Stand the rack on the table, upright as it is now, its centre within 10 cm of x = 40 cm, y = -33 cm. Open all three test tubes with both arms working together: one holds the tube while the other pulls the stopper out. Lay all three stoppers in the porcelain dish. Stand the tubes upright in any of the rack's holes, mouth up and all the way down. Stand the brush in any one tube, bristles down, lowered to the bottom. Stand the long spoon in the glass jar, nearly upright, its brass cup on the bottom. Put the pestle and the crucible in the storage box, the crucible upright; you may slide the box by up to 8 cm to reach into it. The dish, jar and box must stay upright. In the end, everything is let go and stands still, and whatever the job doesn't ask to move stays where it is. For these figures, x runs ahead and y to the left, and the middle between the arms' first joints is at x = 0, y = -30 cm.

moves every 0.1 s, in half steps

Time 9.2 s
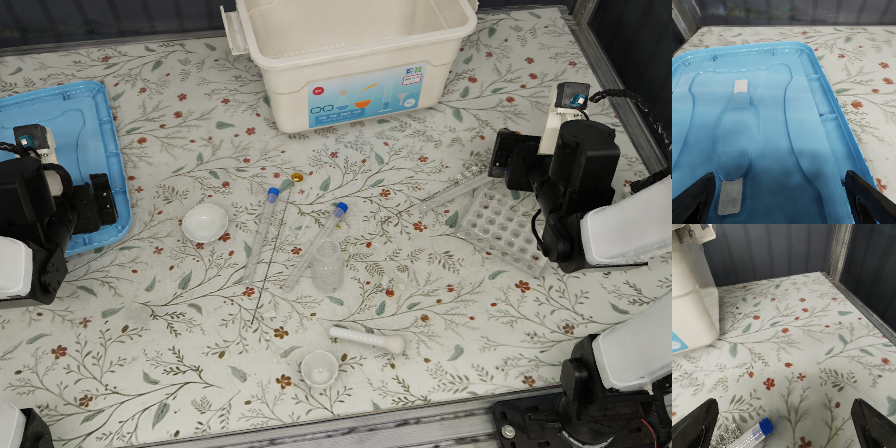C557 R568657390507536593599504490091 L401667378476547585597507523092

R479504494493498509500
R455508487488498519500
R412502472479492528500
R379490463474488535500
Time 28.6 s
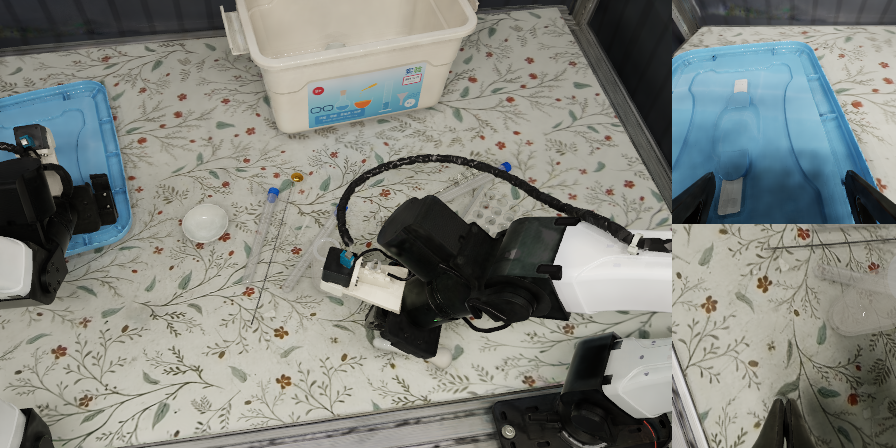C557 R507662324449585516528499596000 L401667378476547585597507523092

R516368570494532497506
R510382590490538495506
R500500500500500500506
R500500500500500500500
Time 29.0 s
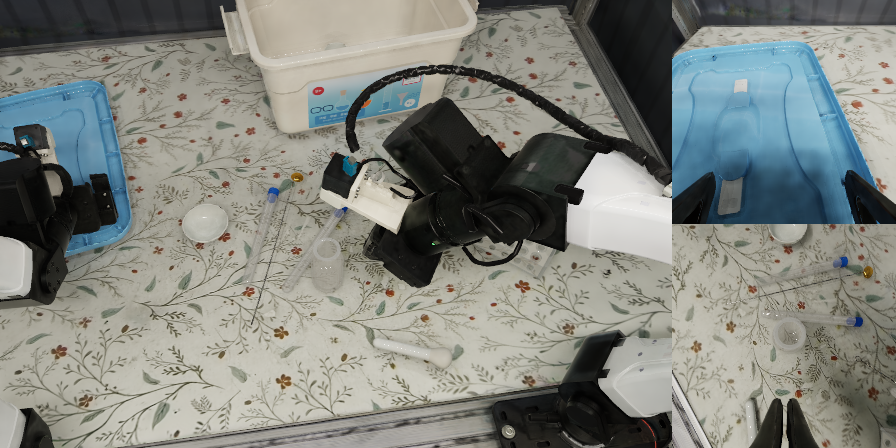C557 R507649334452585522540500592002 L401667378476547585597507523092

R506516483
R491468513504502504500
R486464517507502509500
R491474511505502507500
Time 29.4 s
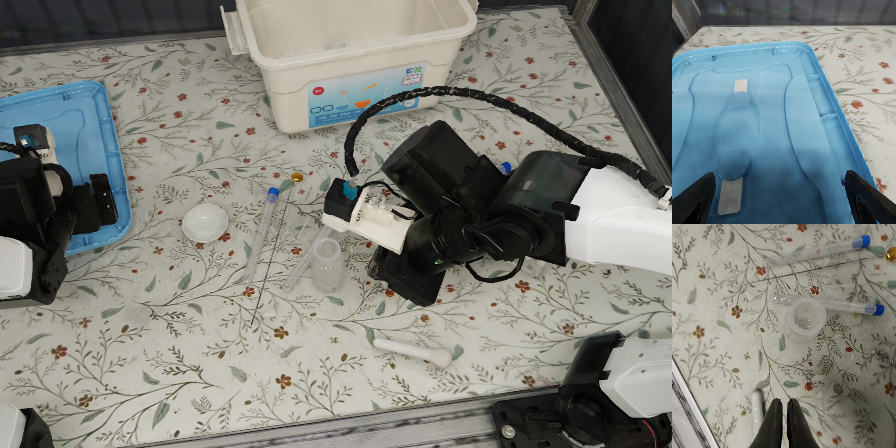C557 R508651333453586520539500592002 L401667378476547585597507523092

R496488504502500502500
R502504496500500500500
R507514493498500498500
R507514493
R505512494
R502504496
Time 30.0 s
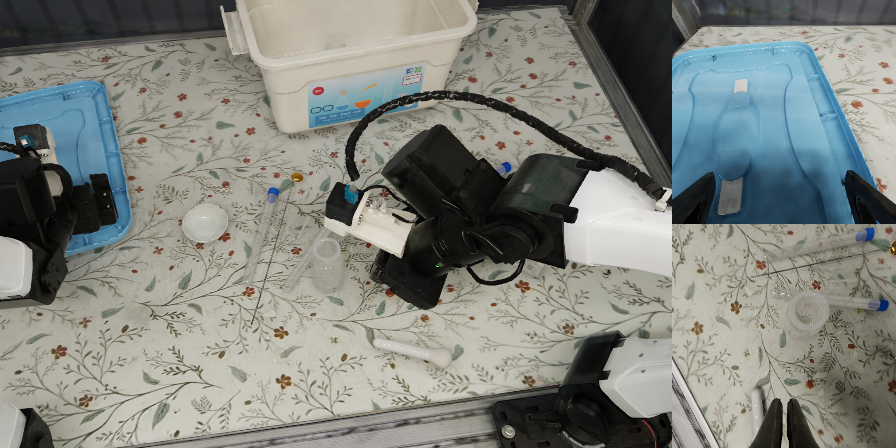C557 R509652332454587519539500592002 L401667378476547585597507523092

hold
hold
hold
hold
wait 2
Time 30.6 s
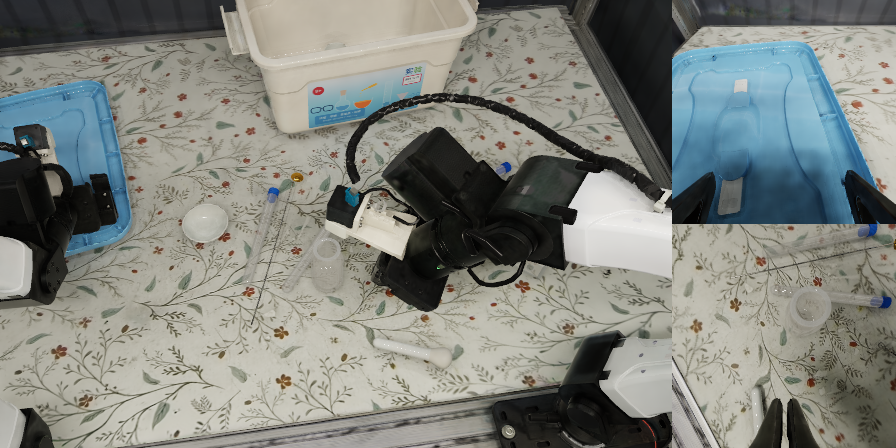C557 R509653332454587519539501592002 L401667378476547585597507523092

hold
R498496502
R509506487500496500538
R521516472500492500538
R544538446500486498519
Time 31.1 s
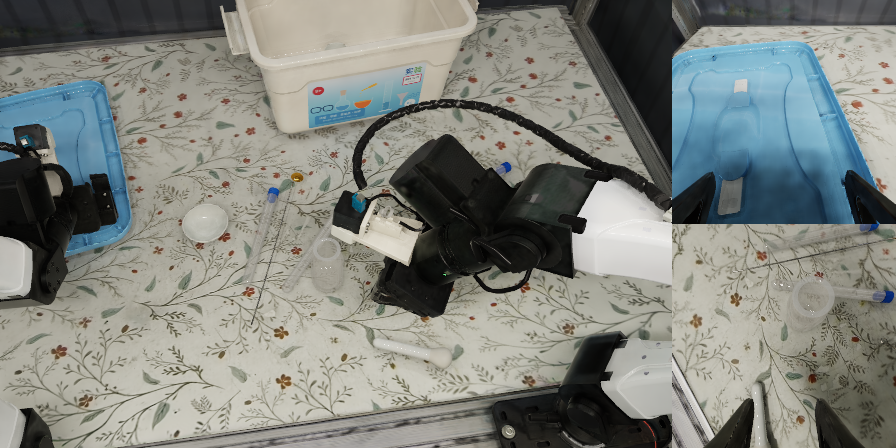C557 R511655330454587519538500592040 L401667378476547585597507523092

R556552426500480498500
R552556425500478498500
R545552437500480498500
R526534463498486498500
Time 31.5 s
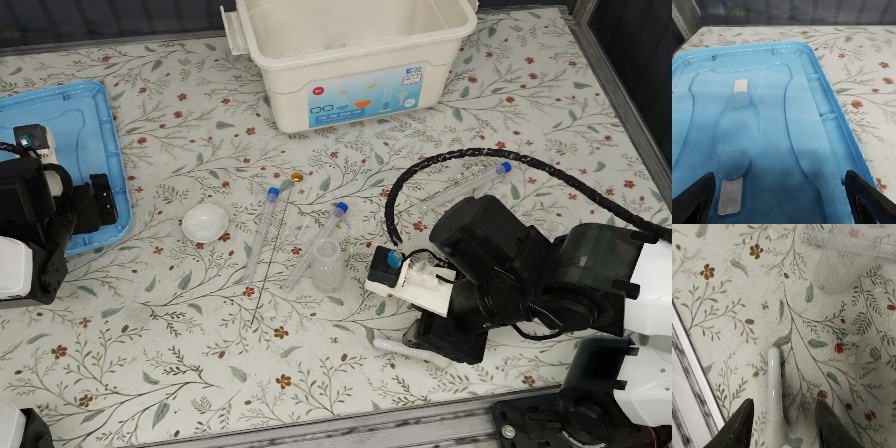C557 R520663320451586517531498595040 L401667378476547585597507523092

R513520477496490496500
R501506488496494498500
R501506490494494495500
R501504490496494496500
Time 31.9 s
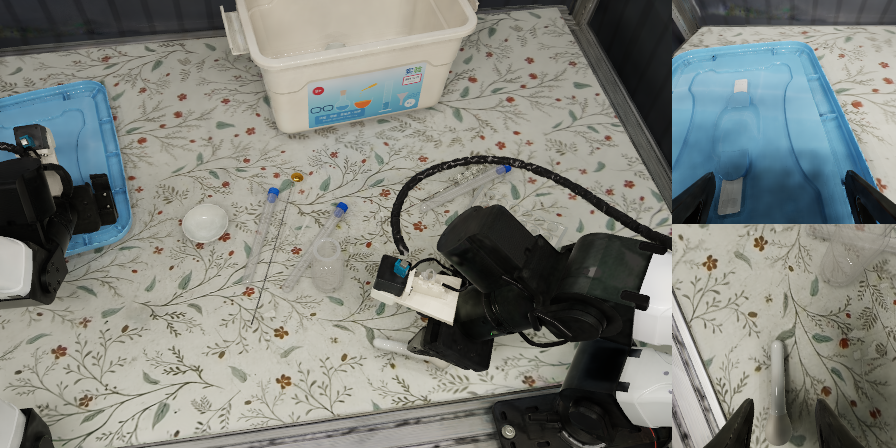C557 R521663319451586517530498596040 L401667378476547585597507523092

R501504490496494498500
R501502492496496498500
R501500494
R500500496
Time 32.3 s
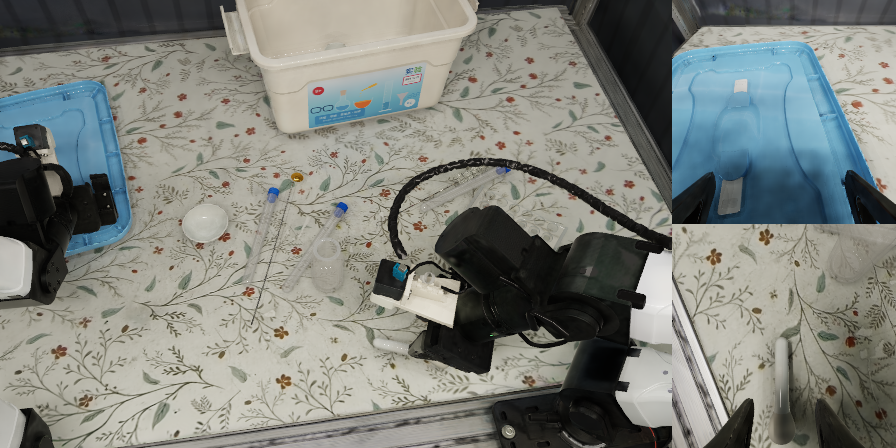C557 R521664318452586515528499596040 L401667378476547585597507523092

hold
R498496500
R498496502
R496494502
R496494502
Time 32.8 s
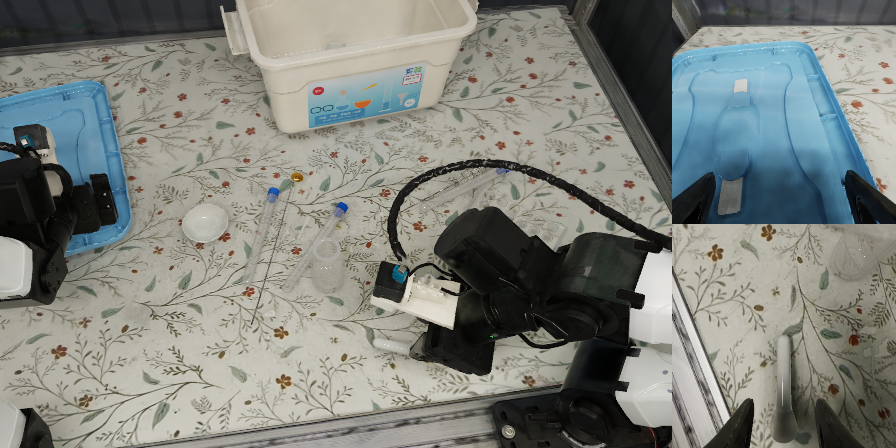C557 R521664318452587514527500596040 L401667378476547585597507523092

R498494502
R498496504
hold
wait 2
R489520507500502498500
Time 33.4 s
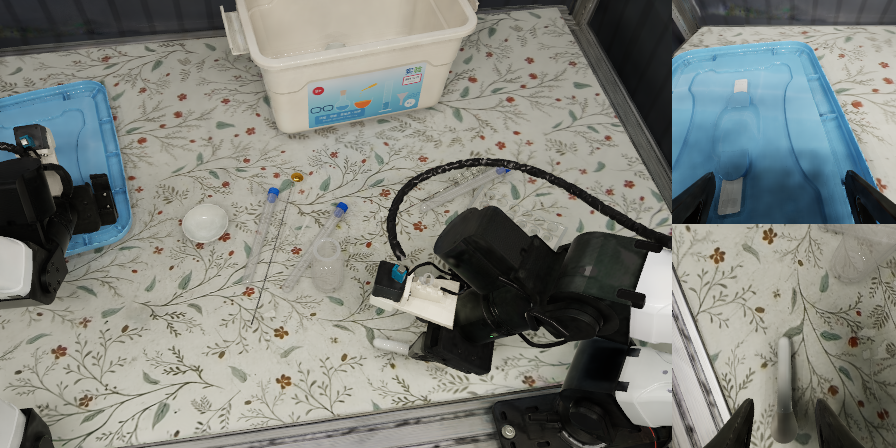C557 R521664318452587514527500596040 L401667378476547585597507523092

R479540512500504496500
R479560512
R487572509502504498500
R497560508504506500500
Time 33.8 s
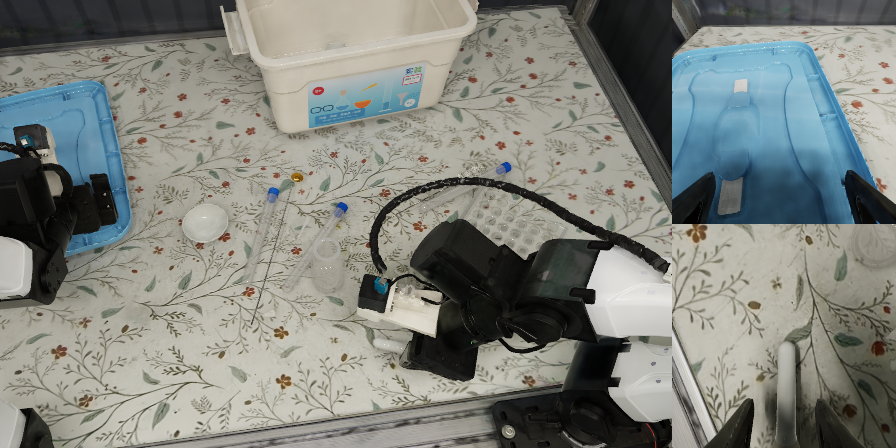C557 R519673318457590511527501596040 L401667378476547585597507523092

R495538510506504505500
R493518509505504507500
R497512508504504504500
R504512504
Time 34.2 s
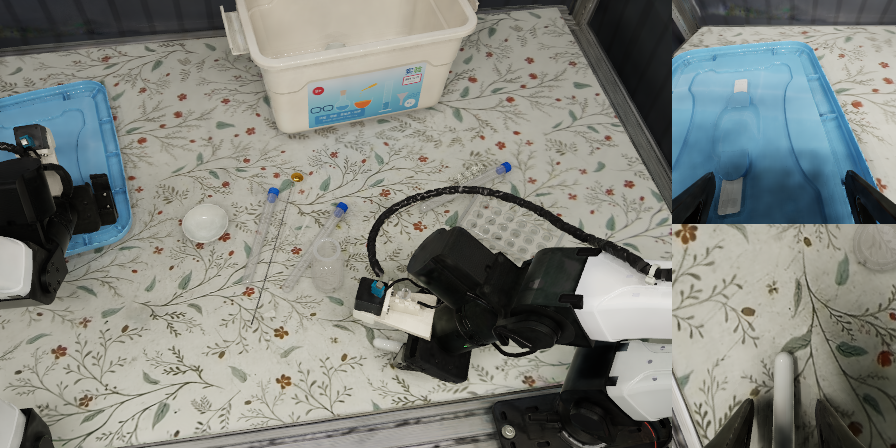C557 R517675319454588513527500596040 L401667378476547585597507523092

R508514501
R510514499
R510516499
R510512499
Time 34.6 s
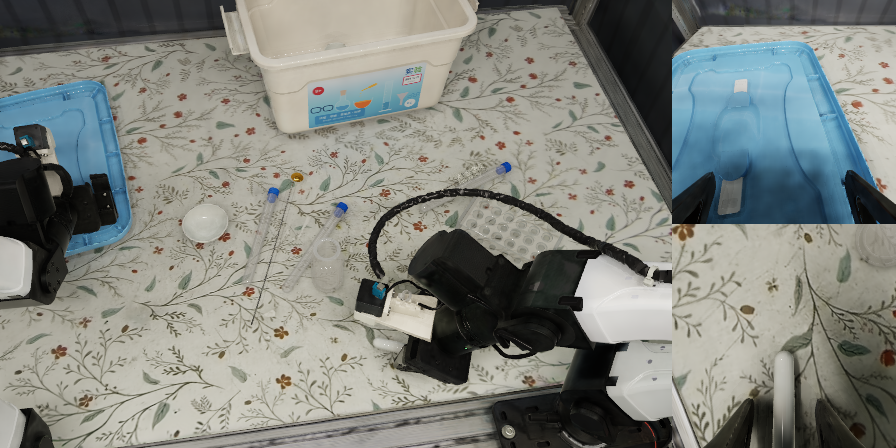C557 R518676318455588513527500596040 L401667378476547585597507523092

R506508501
R502502502
R504502500
R504502500
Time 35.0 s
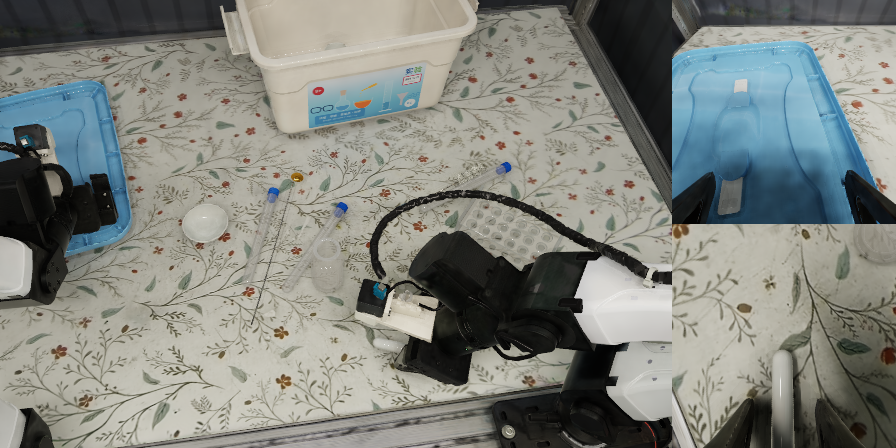C557 R518677319455588513528500596040 L401667378476547585597507523092

R504502500
R504502500500500498466
R502502498500500498466
R502502498500500498486
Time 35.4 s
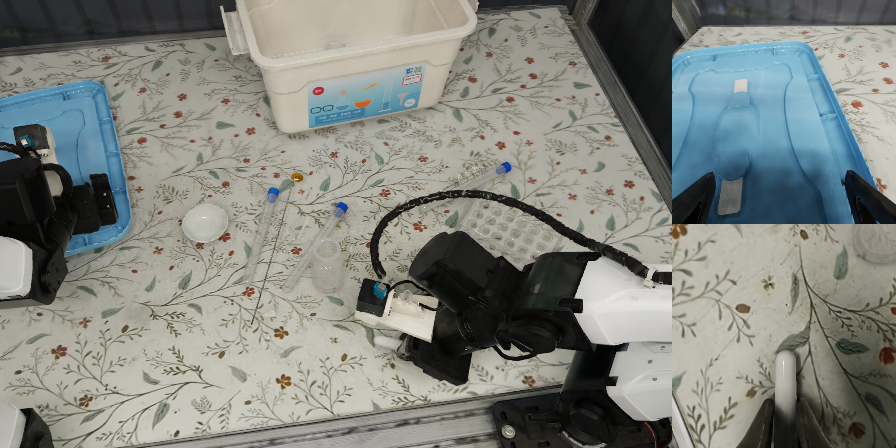C557 R518677319455588514529500596013 L401667378476547585597507523092

R502502498500500498494
R504502498500500498494
R504502498500500498494
R506476499
R508450499500500496490
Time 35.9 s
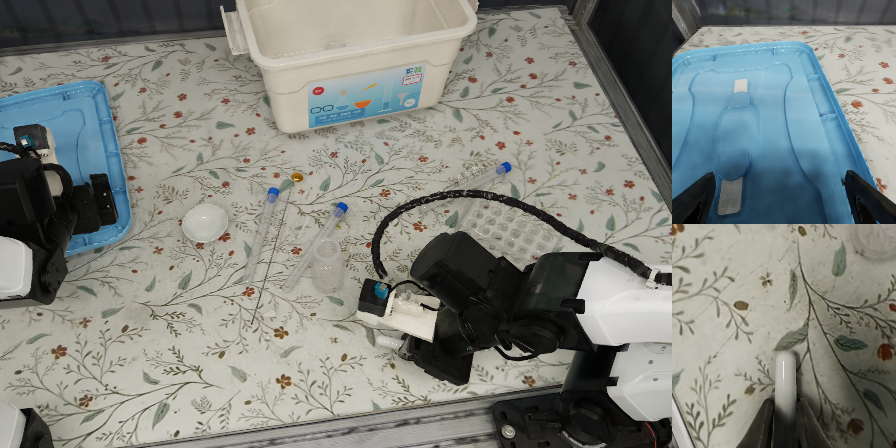C557 R519676319456589514529499596013 L401667378476547585597507523092

R501416530506512499490
R485388565514524504490
R482384605521540506490
R492392630523550507490
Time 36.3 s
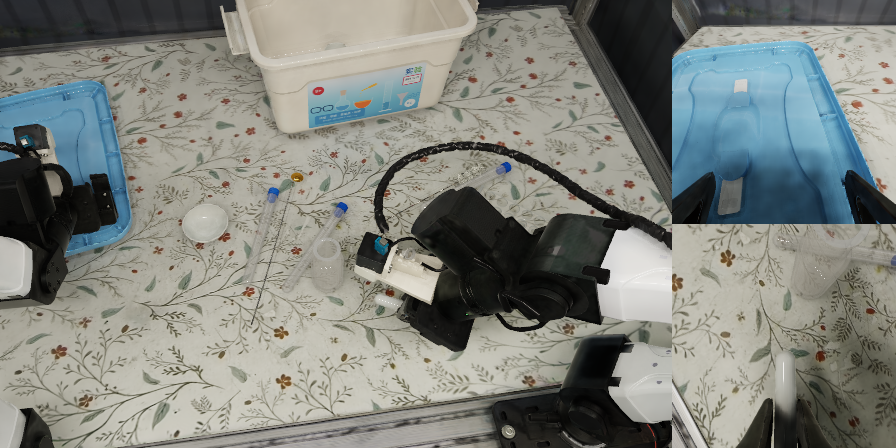C557 R517661329457586526541493591013 L401667378476547585597507523092

R500400643524558505490
R502398647525558507490
R504390647527558511490
R506382652529560513490
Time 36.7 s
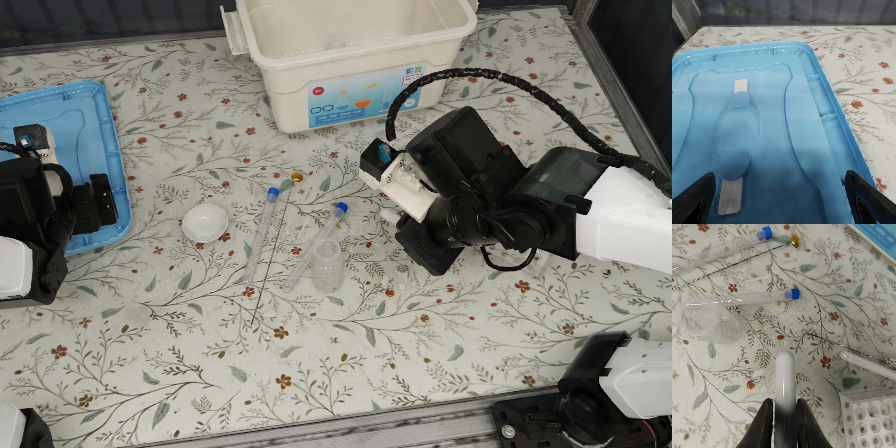C557 R519649350468583546566484574013 L401667378476547585597507523092

R509380654527560515490
R511380654526560517490
R513384654526560519490
R513386654526558521490
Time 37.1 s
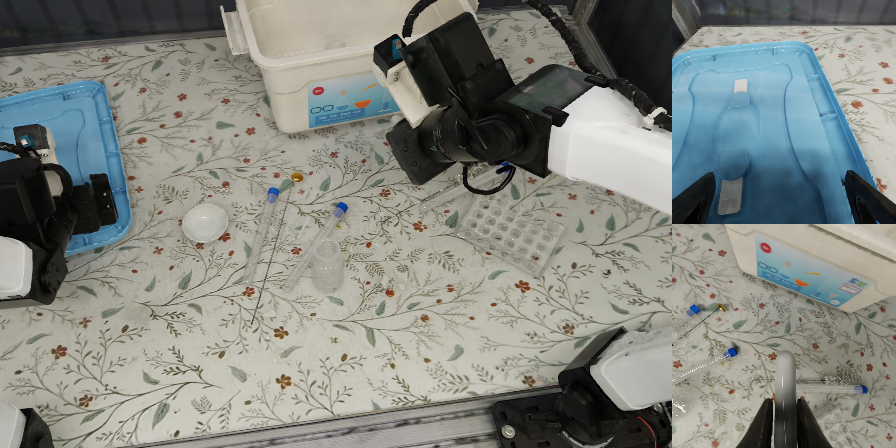C557 R520634373481576562585481549013 L401667378476547585597507523092

R513390658524556523490
R513392660525556525490
R508402664525552525490
R506412666526550523490
